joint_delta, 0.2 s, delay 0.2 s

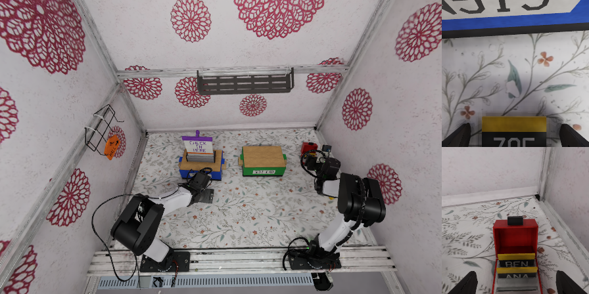R joints -18 104 38 47 -6 0, 451 -431 104, 94 -18 -30, -20 -98 -3, 72. L joints -29 91 41 -17 -9 -20, 292 167 14, 42 -6 -90, -15 -99 0, 84. Camera -115 52 888, 64 1 -77, -2 -100 -3

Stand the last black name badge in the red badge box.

R500500500500500500499 L501501495501503499484
